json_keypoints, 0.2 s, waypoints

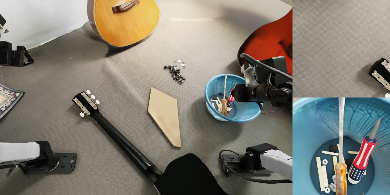R 247 -359 163, 51 1 -86, 1 -100 0, 31. L 277 446 313, 48 1 -88, -1 -100 -2, 92. Camera -84 5 707, 49 1 -87, 1 -100 0
{"right": {"points": [185.2, -359.3, 265.9, 246.4, -333.3, 162.9, 247.1, -383.9, 162.9]}, "left": {"points": [219.6, 445.0, 418.2, 276.2, 390.5, 311.7, 277.2, 502.3, 313.7]}}

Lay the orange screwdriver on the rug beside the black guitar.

{"right": {"points": [185.2, -359.2, 265.7, 246.6, -333.5, 162.8, 247.1, -383.9, 162.8]}}
